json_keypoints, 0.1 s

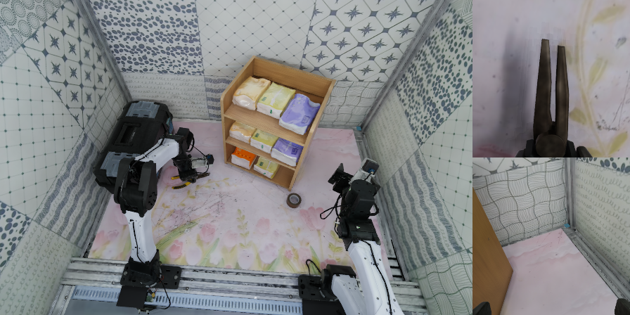R 317 -360 256, 92 -33 -23, -36 -93 -9, 91. L 384 221 42, 1 -16 -99, -93 -37 5, 36. Camera -138 0 959, 57 4 -82, 7 -100 0
{"right": {"points": [206.8, -321.2, 282.9, 336.5, -309.0, 260.7, 297.2, -411.9, 250.3]}, "left": {"points": [382.5, 241.2, 160.3, 358.1, 211.1, 43.3, 410.2, 231.8, 40.6]}}

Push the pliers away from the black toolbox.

{"right": {"points": [206.8, -321.2, 283.0, 336.5, -309.0, 260.8, 297.2, -411.9, 250.4]}, "left": {"points": [391.9, 223.2, 183.5, 392.8, 195.6, 65.4, 416.5, 220.4, 64.8]}}
